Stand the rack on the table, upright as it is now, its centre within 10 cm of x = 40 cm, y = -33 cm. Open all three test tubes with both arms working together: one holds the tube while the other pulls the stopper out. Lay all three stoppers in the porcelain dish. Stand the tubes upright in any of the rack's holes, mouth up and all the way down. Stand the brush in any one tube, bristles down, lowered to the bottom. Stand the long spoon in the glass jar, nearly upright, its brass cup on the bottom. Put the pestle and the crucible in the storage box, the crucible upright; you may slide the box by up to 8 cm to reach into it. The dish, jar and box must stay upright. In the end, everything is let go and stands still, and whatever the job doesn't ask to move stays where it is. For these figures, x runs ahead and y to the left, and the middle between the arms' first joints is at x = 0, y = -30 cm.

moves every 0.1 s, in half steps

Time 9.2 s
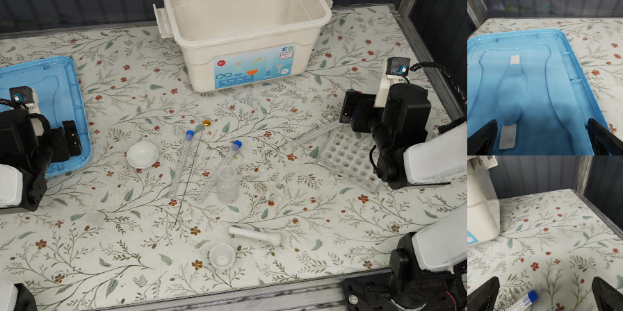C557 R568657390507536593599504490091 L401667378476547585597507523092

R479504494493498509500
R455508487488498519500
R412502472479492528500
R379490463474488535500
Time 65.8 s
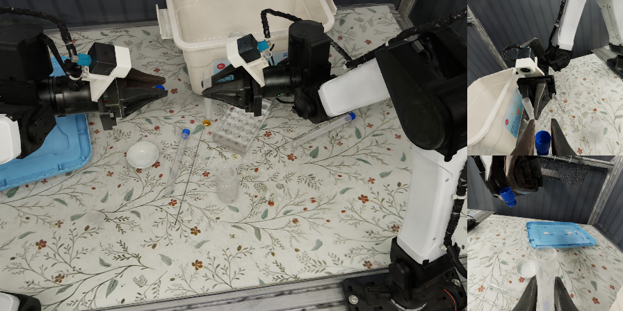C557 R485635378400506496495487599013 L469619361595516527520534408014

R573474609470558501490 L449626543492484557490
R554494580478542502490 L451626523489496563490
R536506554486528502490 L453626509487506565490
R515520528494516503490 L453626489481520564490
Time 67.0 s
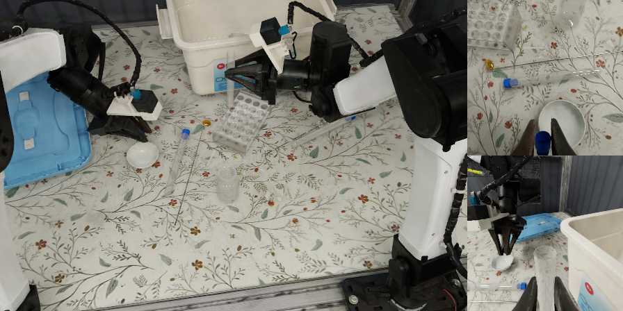C557 R494639391402507518518501598013 L454663368561578488469510406014

L497508455476510501490
L498498460482504500490
R500496502 L502496468484502498490
R500496500 L501496472486500496490
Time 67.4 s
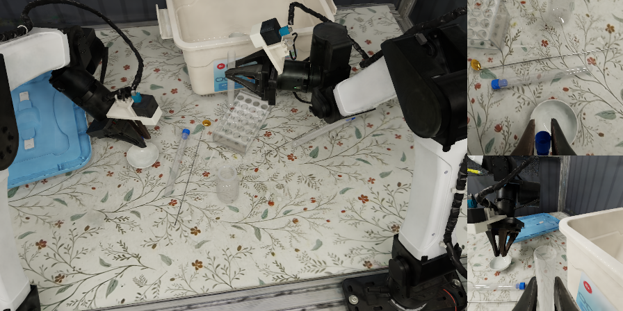C557 R494640391402507519519501598013 L454664366559579484465507406014

R500496500 L503496472486500496490
R500496500 L503496476488500497490
R500496500 L504498482490500497490
R500496500 L503498488492500497490
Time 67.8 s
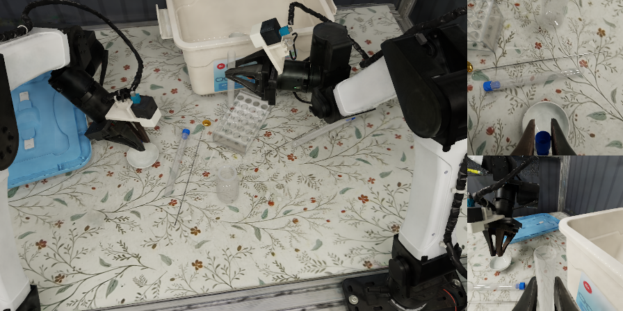C557 R494640391402507519519501598013 L454664364559578480465503406014

R500496500 L505498492494498495490
R500496500 L504500496
R500496500 L504500498
R500496500
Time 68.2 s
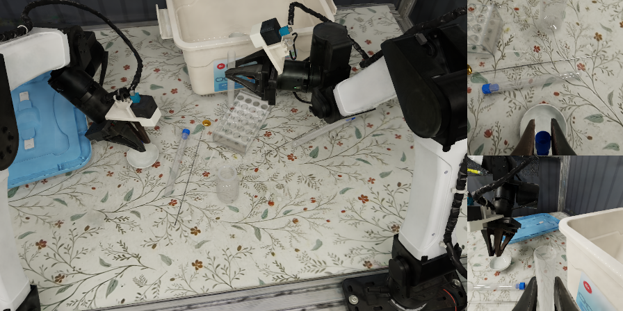C557 R494640391402507519519501598013 L454663363560577479465502406014

hold
L500504500
L500504500
L498504500
L498506500
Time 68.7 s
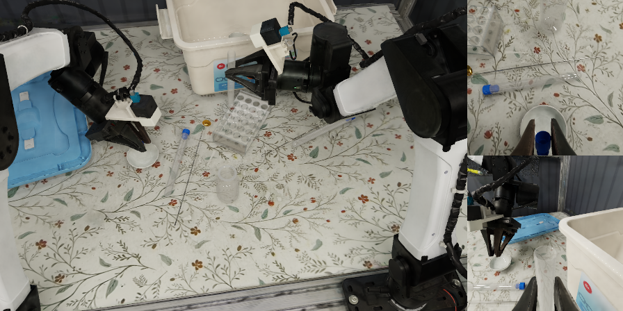C557 R494640391402507519519501598013 L454663363561577479465502406014

L498504500
hold
hold
hold
R502500500 L502518504502500502490
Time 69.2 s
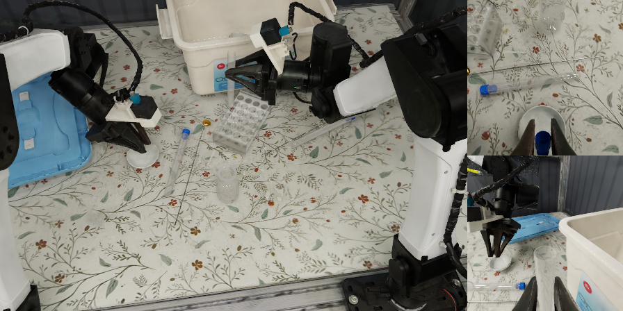C557 R494640391402507519519501598013 L454664363561577479465501406014

R506502501502500498490 L501536506
R506508501 L502548504
R504514498 L502550504504502502490
R502514496 L503536506506502503490
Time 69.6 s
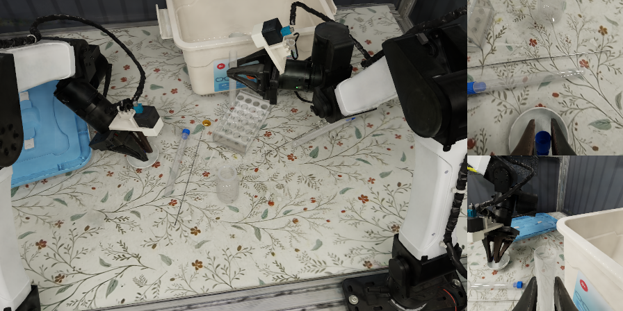C557 R495640392402507520520499598013 L454670362560576478466500406014

R501514494 L503522510508502503490
R501514494 L503512510506502503490
R501514494 L501506506
R501514494 L502506502502502502514
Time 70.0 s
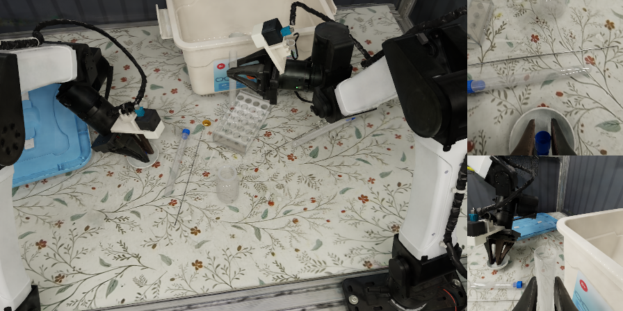C557 R495640392402507520520498598013 L454672363561577479466501406015

R501514494 L502504502504502502509
R501514494 L502502502504502502506
R500512496
R500510498
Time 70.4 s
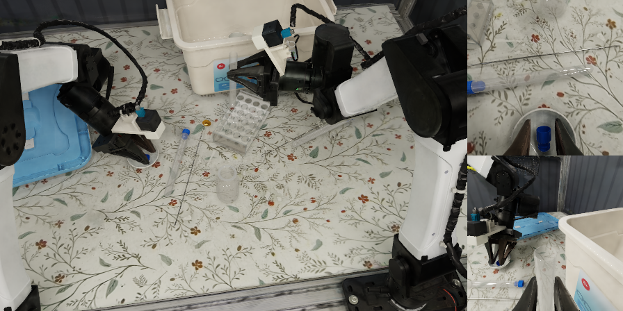C557 R495640391402507519519499598013 L455672363561577479465502406023

R500508500
R500508500
R500508500 L496474500
R500506502 L496450496498500502500
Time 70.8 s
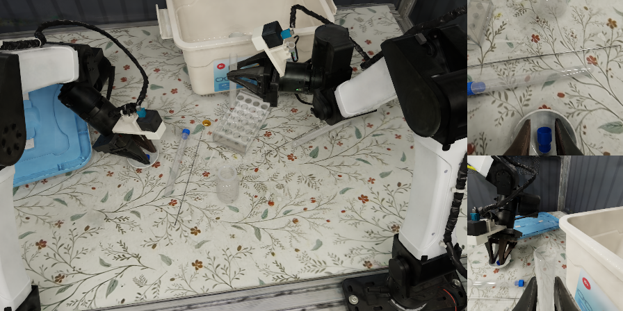C557 R495641391402507519519499598013 L455672363560577479465501406023

R500504502 L496420498
L498392504504500500500
L498406504
L498430498
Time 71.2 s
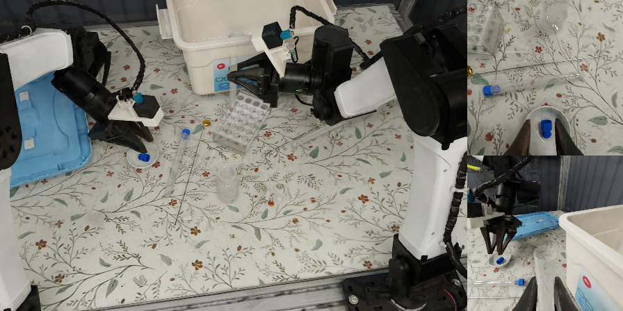C557 R495641391402507519519500598013 L455663364560577479465502406023

L497460494
L496474496
L498474500
L498476502
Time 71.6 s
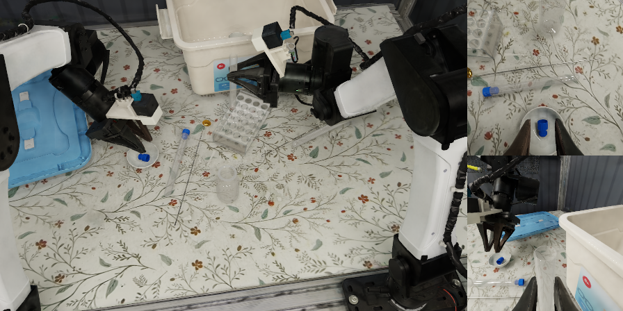C557 R495641391402507519519500598013 L455662363560577478465501406023

L498476502
L498480504
L498486502
L500494502
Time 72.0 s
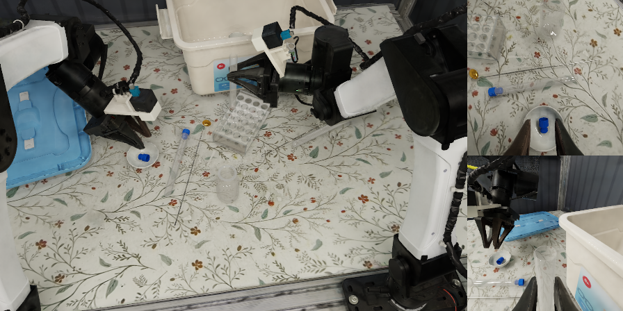C557 R495641391402507519519500598013 L455659363560577479465502406023

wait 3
R500502500
R500504500
R500510500
R500512500
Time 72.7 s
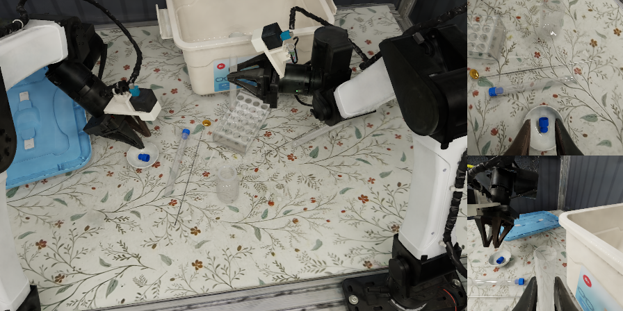C557 R495642391402508519519500598013 L455659363560577479465502406023

R500514500
R500512500
R500514500
R500518500
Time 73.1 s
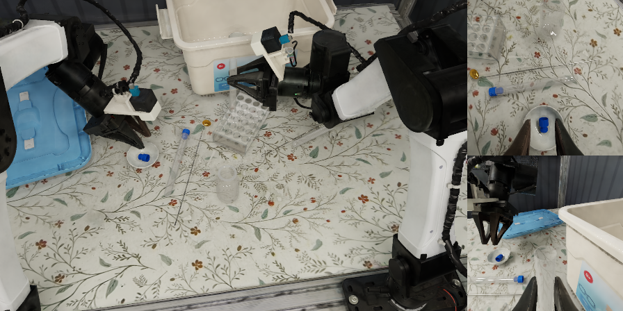C557 R495645391402508519519501598013 L455659363560577479465502406023

R500524500
R500530500
R500526498
R500520498
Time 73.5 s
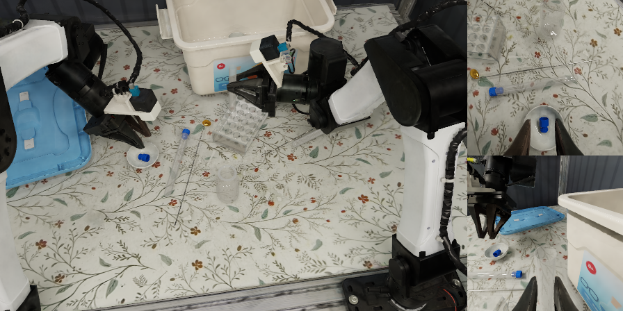C557 R495650392402508519519501598013 L455659363560577480465502406023

R500508498
R500508498
R500508498
R500508498
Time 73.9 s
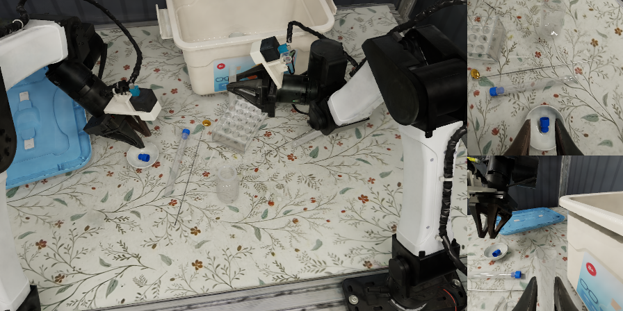C557 R495650392402507519519499598013 L455659363560577480465503406023

R502508498
R502508498
R500508498
R502508498
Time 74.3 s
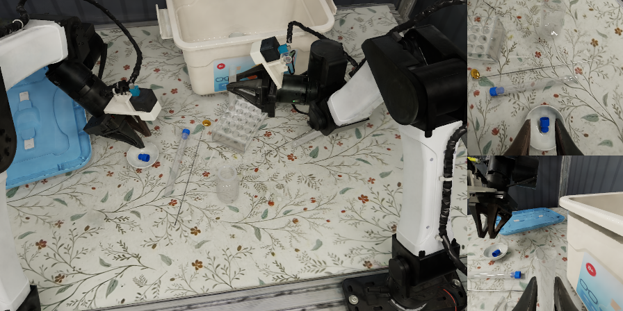C557 R495650392402507519519498598013 L455659363560577480465503406023

R502508498
R500508498
R500506498
R500506500
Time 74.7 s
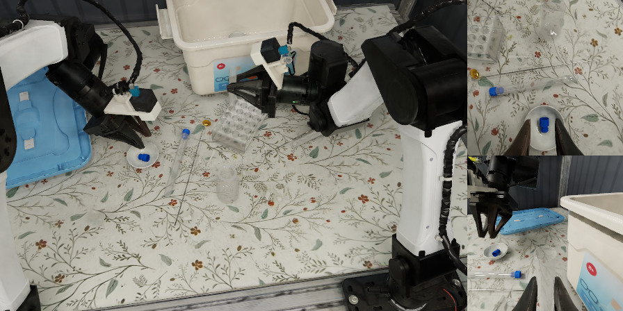C557 R495650391402506519519498598013 L455659363560577480465503406023

R500506500
R500506500
R500506500
R500506500
R500506498
R500506498
R500506498
R500506498
R500506498496500498522 L498496500494488501500
R500506498496500498522 L496494500490476501500
R500504498496500498518 L484482498492458501500
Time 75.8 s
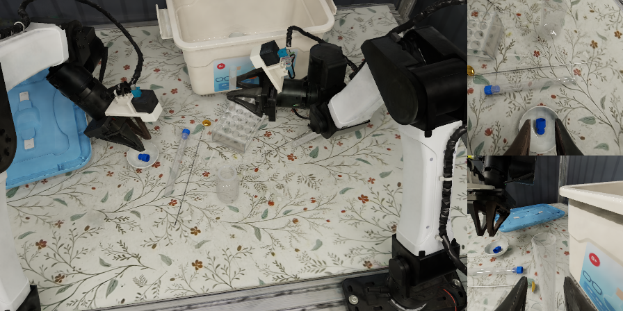C557 R495653391402510519520503598034 L455660362560577479470497405023

R498486504 L476464499496444500500
R508476501510498503500 L461442504504432498500
R518472498512496503500 L454432513510426499500
R535470492512496503500 L450436513512424497500
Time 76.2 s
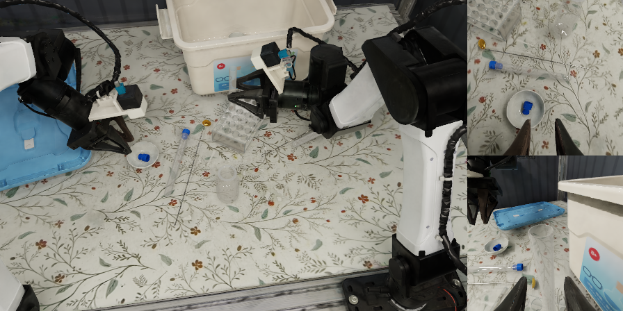C557 R497654391403511520520504598034 L448655358562579498502496400023

R548466483510494503500 L446444512512424497500
R556454482510494503500 L441454506510424497500
R558438486513496506500 L435460503510426497500
R539418490508504503500 L440472495510436499500
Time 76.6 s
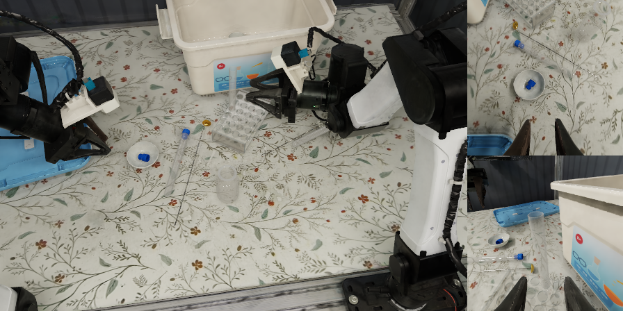C557 R506652390403511523523504597034 L439649353558578521538497407023

R521408488498512502500 L444480494512446499500
R489382489482518500500 L465484504510464501500
R470364495466526500500 L478486516510480501500
R442368496448526500500 L489488525510490501500
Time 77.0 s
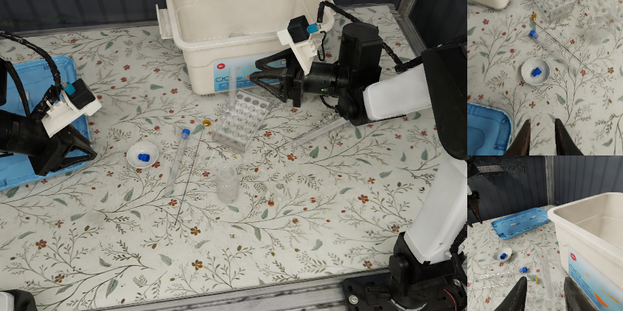C557 R505635389405513530531511594034 L434648350554578532553498415023

R429376502436528499500 L491490523510494501500
R421394503426528496500 L492490519510496503500
R420412495418530493500 L492492519510496503500
R422426481417530489500 L492492515508498503500
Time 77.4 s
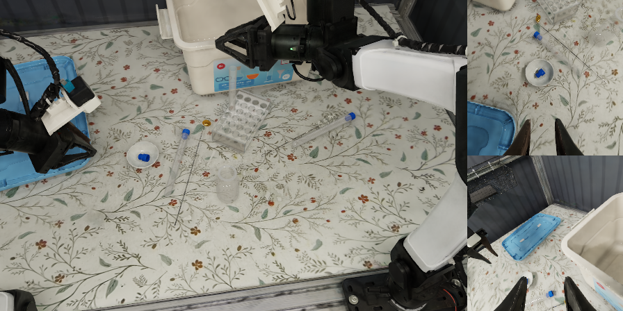C557 R490618389409526533541538583034 L434647352553578534554499416023

R423430467415532487500 L495492511506498501500
R428440456418532481500 L497494506
R431456450420534477500 L500494504
R440492443421536469500 L500496502
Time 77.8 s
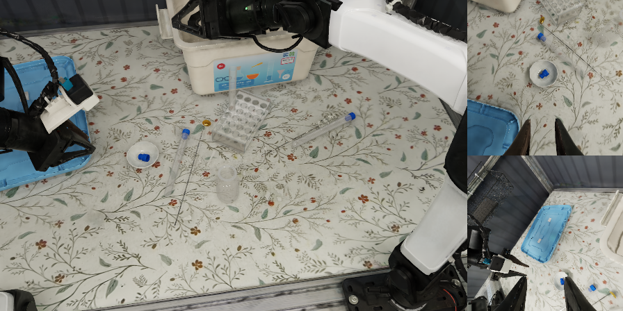C557 R475605382415544530553560560034 L433647353553577536555501417023

R449516436422538463500
R461536431426540456500
R469540430433540452500
R481560432439540447500
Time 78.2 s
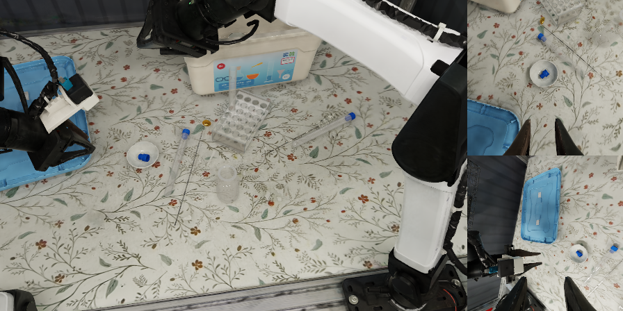C557 R464610372432570521573562529034 L433647353553577536555501417023

R491578435444540444500
R506610446450540438500
R515628455455538437500
R527646471459534435500
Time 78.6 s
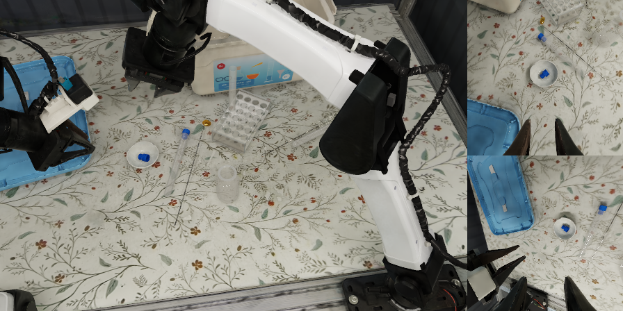C557 R460628364459591509591541503034 L433647353553577536555501417023

R532652483462530440500
R541652496466524446500
R548650505467522450500
R547622511474518461500
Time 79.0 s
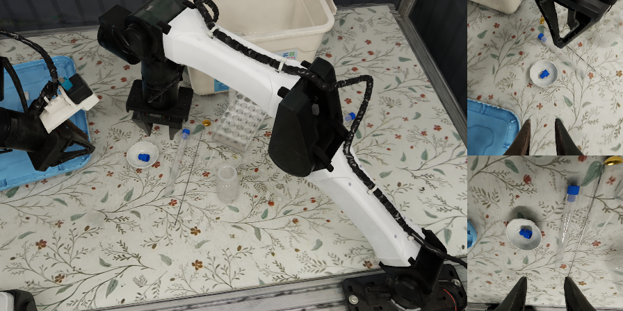C557 R464656363488599494599511488034 L433647353553577536555501417023

R544600519479516472500
R537550514488512483500
R521510508495508493500
R508490501
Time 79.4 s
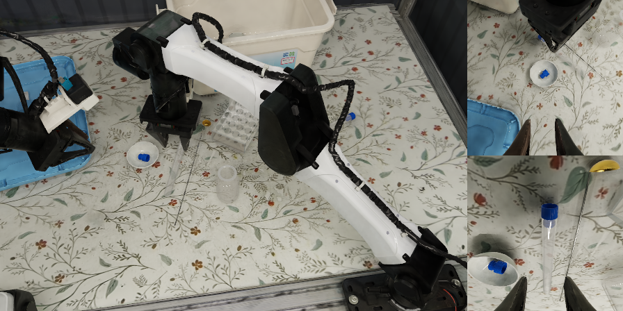C557 R468667366497599488599501483034 L433647353553577536555501417023

R506486499
R504486496
R504486496
R502486496
R502486498
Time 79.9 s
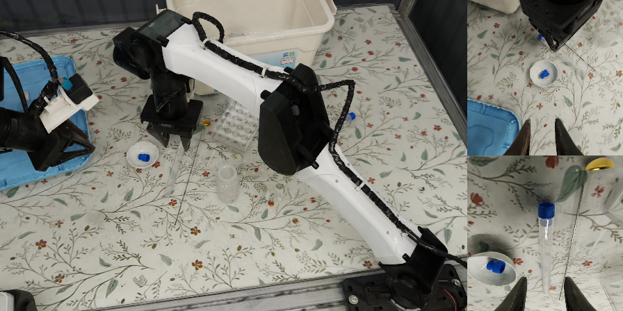C557 R469666366497599487598500482034 L433647353553577536555501417023

R500488498
R500494498
R500496500
R500496500
hold
R500496500
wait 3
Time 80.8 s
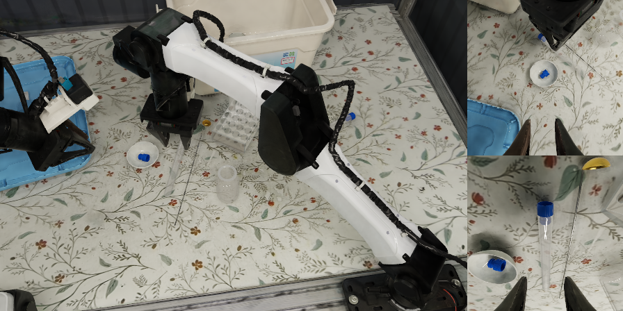C557 R469666365498599487598500481034 L433647353553577536555501417023

hold
R498496500
R498494502
R498494502
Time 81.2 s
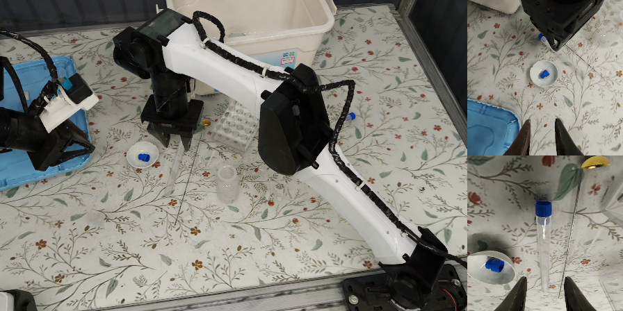C557 R469666365498599487598500481034 L433647353553577536555501417023

R498494502
R498496502
hold
hold
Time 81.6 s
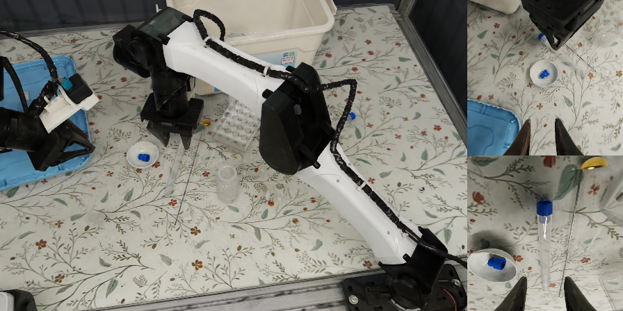C557 R469665365497599487598500481034 L433647353553577536555501417023

hold
R498524504
R495546508502502502500
R497560508
R493558511
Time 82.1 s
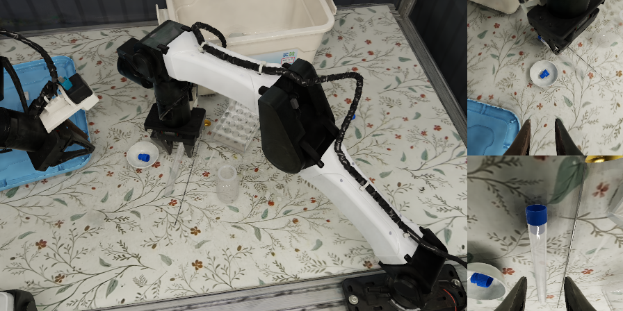C557 R470673364499599486598498482034 L433647353553577536555501417023

R486538517506500505500
R488522517506500505500
R493510513
R497510510
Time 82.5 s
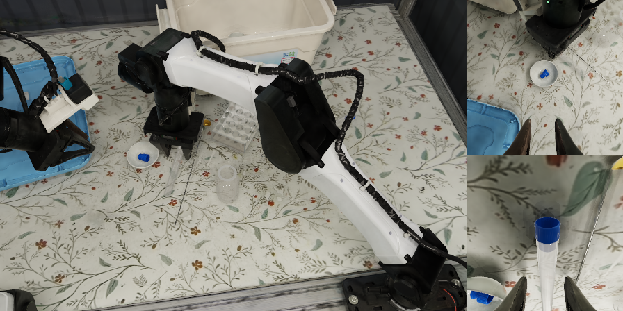C557 R469675366497599488598501481034 L433647353553577536555501417023

R501510506
R504510504
R504510504
R504510504
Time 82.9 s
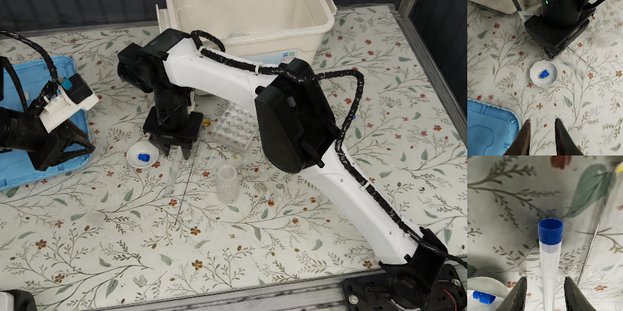C557 R468675366496599488598502481034 L433647353553577536555501417023

R506510503
R504510502
R504510502
R504510500
R502508500498500500466
R502508498498500500466
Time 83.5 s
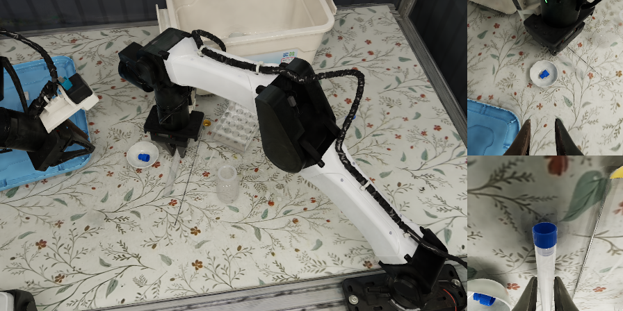C557 R469675367496599489598501481013 L433647353553577536555501417023

R502508498498500500487
R500508498498500500488
R500508498498500500488
R502508498
R503482492
R503454488496500498490
R478420483501496512490
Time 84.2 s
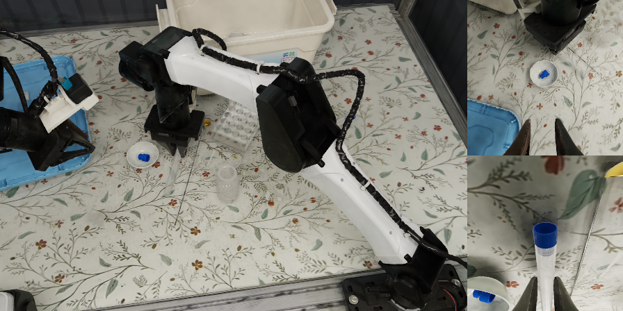C557 R469673367496599489598502481013 L433647353553577536555501417023

R452388479505490525490
R433382467507478543490
R420364457510468559490
R427352454510456572490 L515488512503496488514
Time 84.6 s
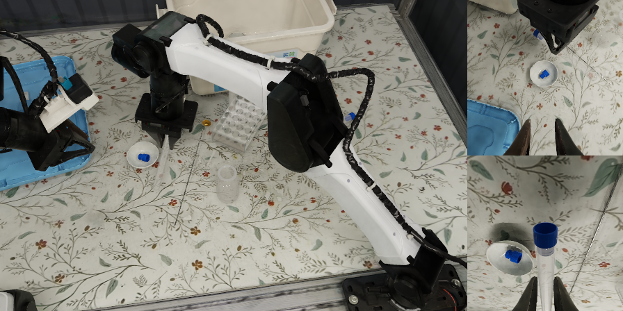C557 R463663364483598488598516489013 L433647353553577536555501417026

R431342464513448582490 L529478525509492477514
R454352479513442584490 L554464542515488457508
R471366485513438582490 L569458554518486444500
R498378498513438580490 L577462547512488431500
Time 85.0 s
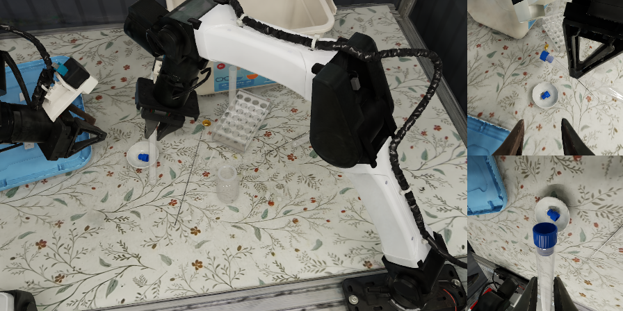C557 R461648359456588482588546512013 L439642359563563544561494421036

R516382504515438580490 L576462541506490426500
R528378501519438585490 L567458535496490423500
R534374498521438587490 L561458533488494422500
R540372498524444591490 L555454530478496423500
